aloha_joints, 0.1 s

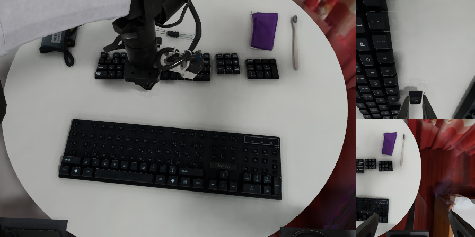R joints -13 78 98 -84 -7 -11, 280 -354 296, 46 2 -89, -1 -100 -3, 92. L joints -35 126 100 -66 1 56, 340 72 36, -2 1 -100, -100 1 2, 16. Camera 26 -13 535, 42 3 -91, 3 -100 -2
[-0.611, 2.194, 1.749, -1.158, 0.010, 0.971, 0.17, -0.229, 1.370, 1.713, -1.465, -0.114, -0.183, 1.00]

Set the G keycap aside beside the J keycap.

[-0.612, 2.189, 1.728, -1.139, 0.005, 0.971, 0.14, -0.229, 1.370, 1.713, -1.465, -0.114, -0.183, 1.00]
